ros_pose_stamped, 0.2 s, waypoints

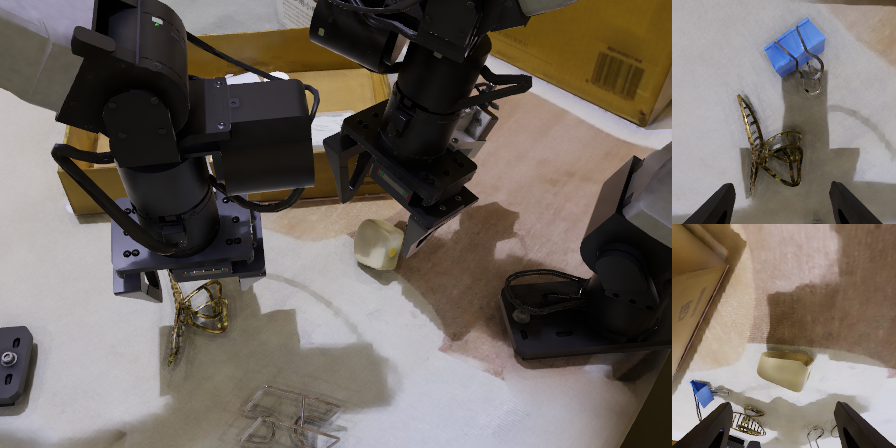R 89 -107 70, -4 24 -97, -78 -61 -12, 76. L 38 57 62, 12 1 -99, 6 -100 0, 69. Camera -328 -29 566, 64 -6 -77, -9 -100 -1
right_pose: {position: {x: 0.0887, y: -0.1071, z: 0.0704}, orientation: {x: -0.895, y: 0.430, z: 0.068, w: 0.100}}
right_gripper: {position: 0.0760}
left_pose: {position: {x: 0.0384, y: 0.0566, z: 0.0621}, orientation: {x: -0.998, y: -0.029, z: -0.061, w: 0.003}}
left_gripper: {position: 0.0692}

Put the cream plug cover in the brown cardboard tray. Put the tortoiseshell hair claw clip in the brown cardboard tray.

right_pose: {position: {x: 0.0869, y: -0.1099, z: 0.0708}, orientation: {x: -0.894, y: 0.432, z: 0.070, w: 0.094}}
right_gripper: {position: 0.0765}
left_pose: {position: {x: 0.0380, y: 0.0575, z: 0.0631}, orientation: {x: -0.998, y: -0.029, z: -0.060, w: 0.004}}
left_gripper: {position: 0.0694}
